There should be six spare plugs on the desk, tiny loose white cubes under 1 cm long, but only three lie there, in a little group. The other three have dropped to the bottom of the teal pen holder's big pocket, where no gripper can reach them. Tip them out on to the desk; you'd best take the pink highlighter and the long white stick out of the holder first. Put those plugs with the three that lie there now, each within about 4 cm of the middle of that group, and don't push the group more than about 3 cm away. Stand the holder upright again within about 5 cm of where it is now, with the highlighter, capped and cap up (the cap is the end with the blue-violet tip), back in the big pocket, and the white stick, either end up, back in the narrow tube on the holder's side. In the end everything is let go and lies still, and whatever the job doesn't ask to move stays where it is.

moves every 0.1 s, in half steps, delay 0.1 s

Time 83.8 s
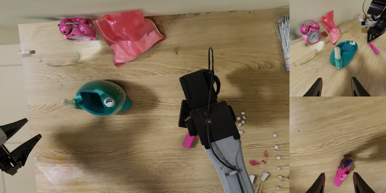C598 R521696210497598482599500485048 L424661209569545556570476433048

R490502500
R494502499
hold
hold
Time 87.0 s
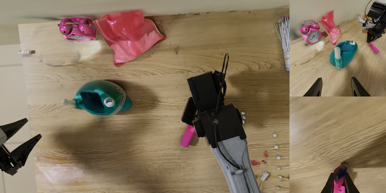C598 R523701211492599486594503466019 L424661209569545556570476433048

R510522488
R510522488
R510522488
R510522488
R510522488
R510522488
R510522488
R510522488
R507512493498500498490
R502504498500500500490
R504504497500500500528
R506504499500500500528
R507504497498500498519
R509504492
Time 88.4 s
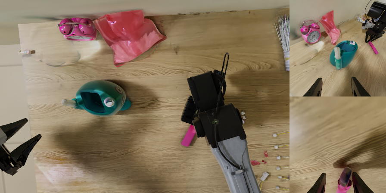C598 R522701211491599487594504466046 L424661209569545556570476433048

R509504494
R509502494
R509502494
R505502495
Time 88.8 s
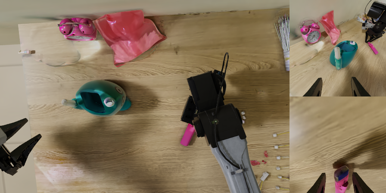C598 R522702211491599487594504466046 L424661209569545556570476433048

R503508493498504498500
R500514492496506499500
R500516490493508497500
R502518489493508497500
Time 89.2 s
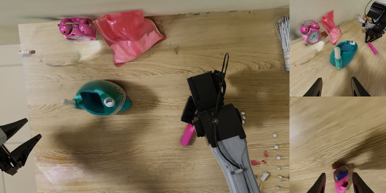C598 R522702211491599486594503465046 L424661209569545556570476433048

R503518493496506499500
R501512496
R501508494
R501508494
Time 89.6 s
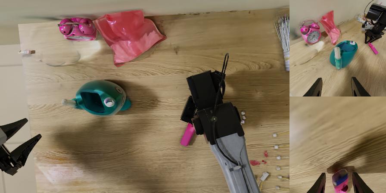C598 R522704211492599485593502463046 L424661209569545556570476433048

R503508495
R501506496
R501506496
R501506496
hold
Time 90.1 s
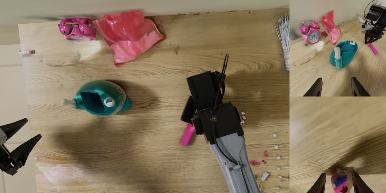C598 R523704210492598484593501463046 L424661209569545556570476433048

hold
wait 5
R500502498498500500482
R500500498498500500482
R500500498500500500482
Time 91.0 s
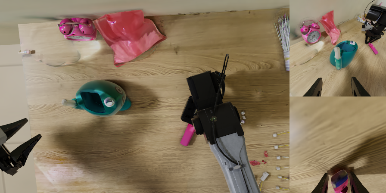C598 R523704210492598484593502462033 L424661209569545556570476433048

R500500498500500500491
R500500498500500500494
R502500498500500500495
R502500500500500500495
R502500498500500500482
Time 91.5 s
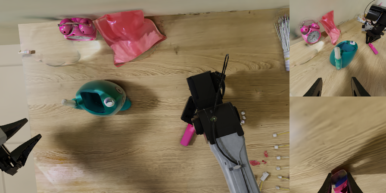C598 R523704210492598484593501462025 L424661209569545556570476433048

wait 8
R500488498
R500478498
R500454500
R499432504
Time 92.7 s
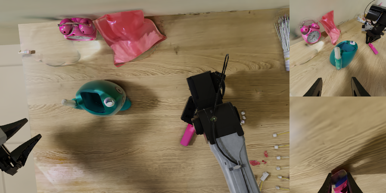C598 R523704209492598483593500462025 L424661209569545556570476433048

R489406518516498501490
R481390528529494503490
R477384527541490502490
R467370531556486504490
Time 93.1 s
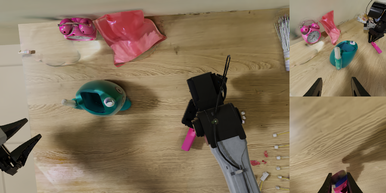C598 R522698208493598482593500463025 L424661209569545556570476433048

R468372526563484500490
R474386515558484497490
R480400510554486494490
R483406509553486492490
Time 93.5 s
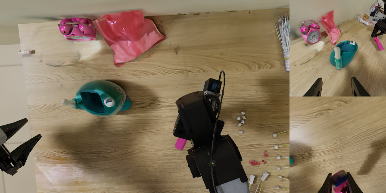C598 R516684212491599511595512472025 L424661209569545556570476433048

R484402511555486491490
R484396511558484493490
R484394511558484493490
R483396509557484491490
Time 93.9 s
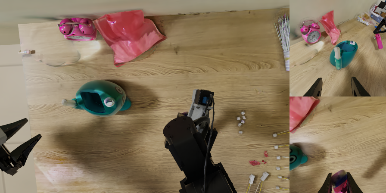C598 R511676214489593536597518482025 L424661209569545556570476433048

R481398510557484489490
R479400508555486490490
R475400509555486490490
R473400507557486491490
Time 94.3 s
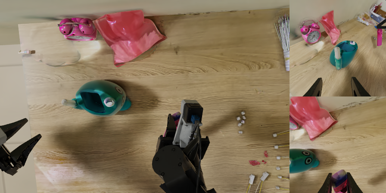C598 R505666217486580558598520496025 L424661209569545556570476433048

R467400506557486491490
R464400505557488489490
R456402506555490490490
R450404505555490488490
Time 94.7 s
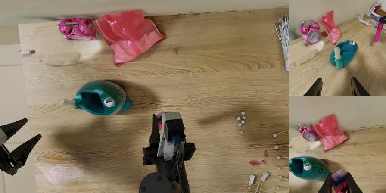C598 R495657219480560577598520510025 L424661209569545556570476433048

R448408504555490488490
R446416504553492488490
R468442502536496487490
R460464504530498484490
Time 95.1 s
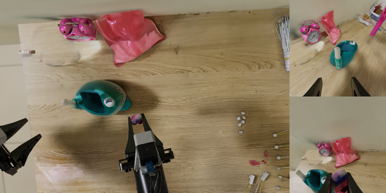C598 R484644221473536589596516522025 L424661209569545556570476433048

R447474508528498487490
R444478505526496487490
R436476504524498489490
R430462507525500493490
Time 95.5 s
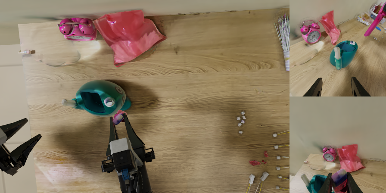C598 R475645222471526592596509528025 L424661209569545556570476433048

R440456507522502496490
R448462506518502499490
R457462508516504501490
R459464508515504501490
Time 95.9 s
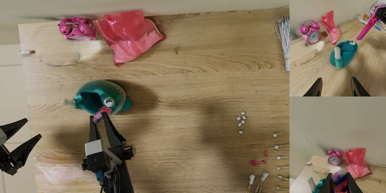C598 R465646222470520593595504530025 L424661209569545556570476433048

R464472505513502502490
R472474505511502502490
R479472506509504502490
R485466505509504502490
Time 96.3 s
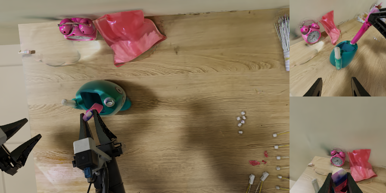C598 R460649223469519593595503531025 L424661209569545556570476433048

R485464505509504504490
R485464505509504504490
R483468505509504504490
R482470503509502504490
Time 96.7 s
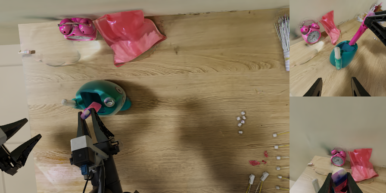C598 R458650223470519593595502530025 L424661209569545556570476433048

R482468503509502504490
R487462505509502504490
R489458504509502504490
R491454504509504504490
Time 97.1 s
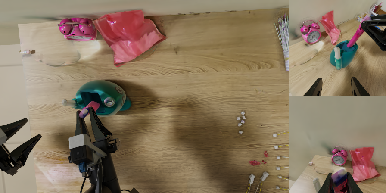C598 R457652223470519593595502531025 L424661209569545556570476433048

R493454503509504504490
R493456503509502504490
R496466501507502503490
R498478500
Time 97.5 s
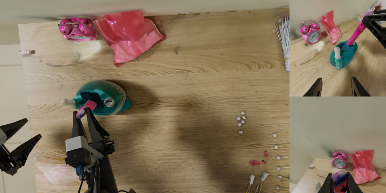C598 R456649224470516594595503530025 L424661209569545556570476433048

R500486500
R500492500
hold
hold
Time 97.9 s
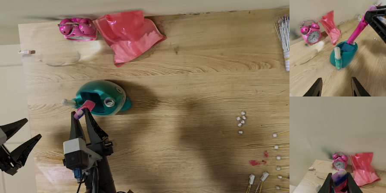C598 R456647224471515594596502529025 L424661209569545556570476433048

R500510500
R500524500
R500538500
R500562500
R502582498495500493490
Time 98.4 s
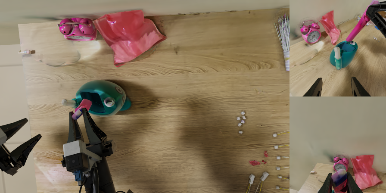C598 R455645224470510595595506529025 L424661209569545556570476433048

R504594497492500489490
R504600497492500489490
R505598495492500491490
R505598495492500491490
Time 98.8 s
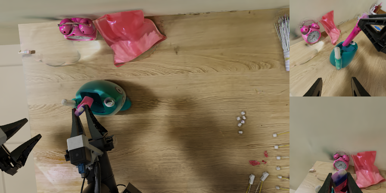C598 R455653225470510595595506529025 L424661209569545556570476433048

R507596495492500489490
R507584495492498491490
R507576493492498491490
R507568493495498493490
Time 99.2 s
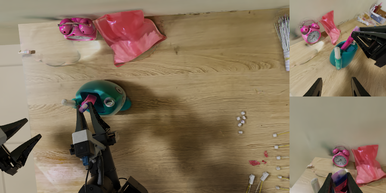C598 R455661225471511595596505529025 L424661209569545556570476433048

R507566493495498493490
R507566495492498491490
R507560493492498489490
R507556493492498491490
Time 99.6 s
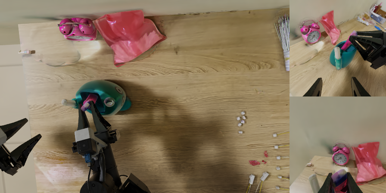C598 R455664225471511595596505529025 L424661209569545556570476433048

R507558493495498493490
R507562493495498493490
R509562492492498491490
R509556492492498489490
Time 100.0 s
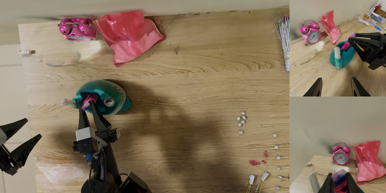C598 R454666225470510595596506529025 L424661209569545556570476433048

R509546494492498491490
R507542495492500491490
R507542495492500491490
R507542495493498493490
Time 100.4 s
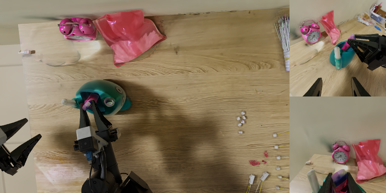C598 R455668225471511595596505529025 L424661209569545556570476433048

R507536495495498493490
R505528495495500495490
R502512498
hold
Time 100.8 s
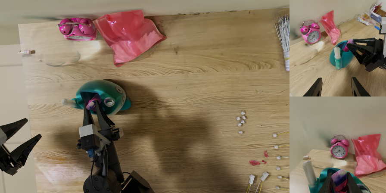C598 R456672224471515595596502529025 L424661209569545556570476433048

hold
hold
R500498500500498502531
R500498500500498502531
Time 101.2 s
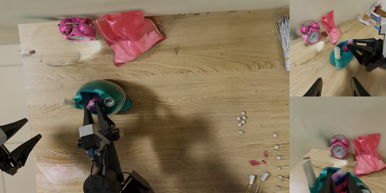C598 R456673224471515595596502529029 L424661209569545556570476433048

R500498500500500502521
R498494502
R498494502
R498494502
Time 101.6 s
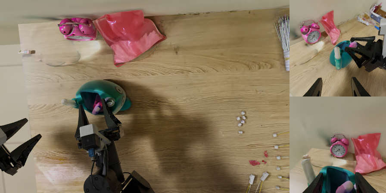C598 R456673224471515595596502529054 L424661209569545556570476433048

R502482489
R504470479
R511454463
R515432452
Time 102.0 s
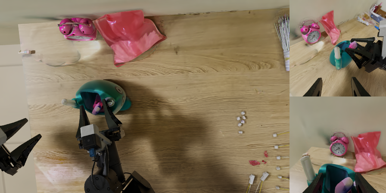C598 R456675222471517594596501529054 L424661209569545556570476433048

R525412440505500505500
R534400434507502507500
R540402433505504507500
R543412435505506507500
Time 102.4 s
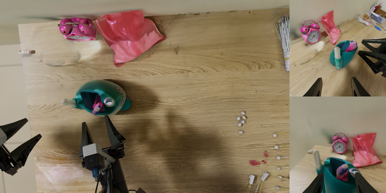C598 R459668213469517593595500532054 L424661209569545556570476433048

R533434457505506507500
R522454477505506505500
R515470493503506504500
R513474495503506504500
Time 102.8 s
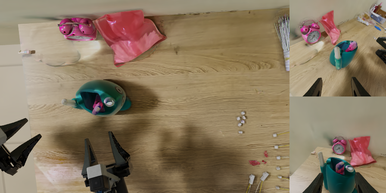C598 R462661206469516594595501532054 L424661209569545556570476433048

R511472496503504504500
R511470496503504504500
R509472494
R506476497
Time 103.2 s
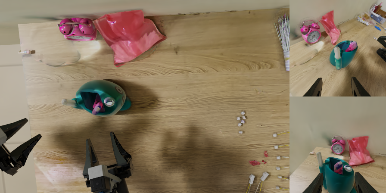C598 R463660206470515594595501530054 L424661209569545556570476433048

R502490498
hold
hold
hold
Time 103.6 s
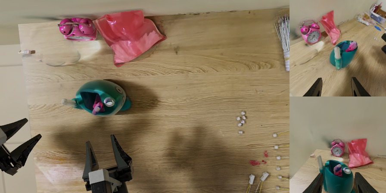C598 R464657206471514595596502529054 L424661209569545556570476433048

hold
hold
hold
hold
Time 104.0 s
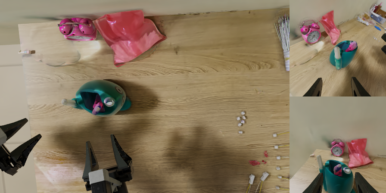C598 R464658206471514595596502529054 L424661209569545556570476433048

hold
hold
hold
hold
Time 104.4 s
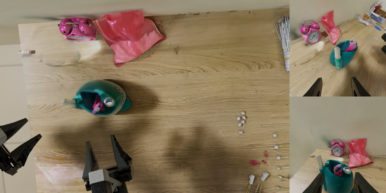C598 R464658206471514595596502529054 L424661209569545556570476433048

hold
hold
hold
hold
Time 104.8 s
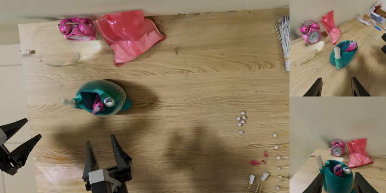C598 R464658206471514595596502529054 L424661209569545556570476433048

done
